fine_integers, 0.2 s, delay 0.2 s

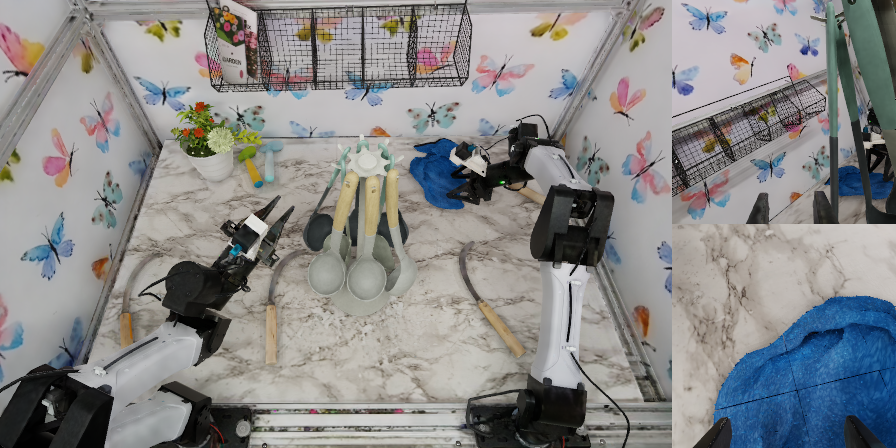R 551 -257 44, 26 73 -63, 94 -33 1, 65. L 294 131 305, 72 -61 33, -49 -78 -38, 22. Camera -106 31 835, 56 1 -83, 0 -100 -2
55131,-25699,4350,-20068,-14304,-9584,6474,29399,13127,30522,14326,-8950,23598,2195

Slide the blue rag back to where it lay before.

55313,-25759,4596,-22332,-11952,-10630,5544,29391,13129,30525,14307,-8941,23611,2284
